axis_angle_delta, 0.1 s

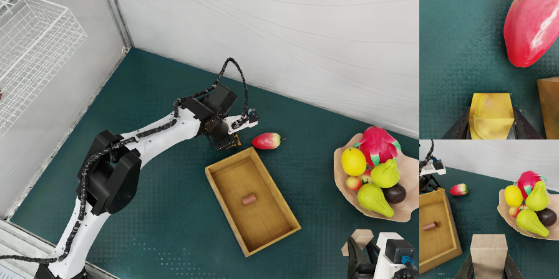R 326 -269 181, 83 34 -43, 38 -93 -1, 30. L 529 77 18, 29 -37 -88, -77 -64 2, 47. Camera 158 -15 774, 41 19 -89, 39 -92 -2

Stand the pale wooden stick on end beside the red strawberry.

right position: 0.0 0.0 0.0; rotation: 0.35 0.93 -0.11 0.4; gripper: 2.6
left position: 0.1 0.0 0.1; rotation: 0.14 -0.98 0.10 0.2; gripper: 4.2
